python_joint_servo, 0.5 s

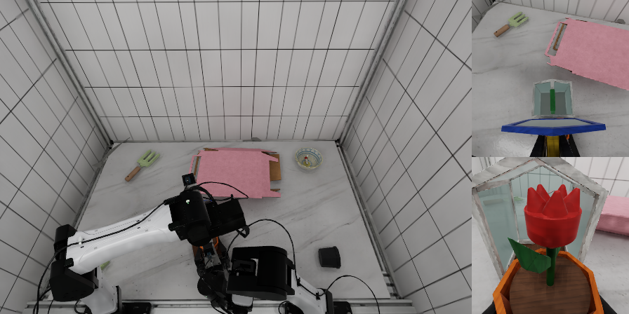R joints 81 126 35 73 65 13, 207 36 54, 96 26 -13, 27 -96 6, 62. L joints -71 98 101 -89 -44 -86, 217 52 270, 67 22 -71, 31 -95 0, 10. Camera -130 -64 898, 66 1 -75, 0 -100 -1
right.servo_j([1.413, 2.195, 0.608, 1.277, 1.132, 0.220])
right.gripper.move(0.062)
left.servo_j([-1.232, 1.710, 1.764, -1.559, -0.775, -1.504])
left.gripper.move(0.010)

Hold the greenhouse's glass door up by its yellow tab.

right.servo_j([1.413, 2.206, 0.616, 1.283, 1.077, 0.210])
right.gripper.move(0.078)
left.servo_j([-1.232, 1.710, 1.764, -1.559, -0.777, -1.506])
left.gripper.move(0.005)
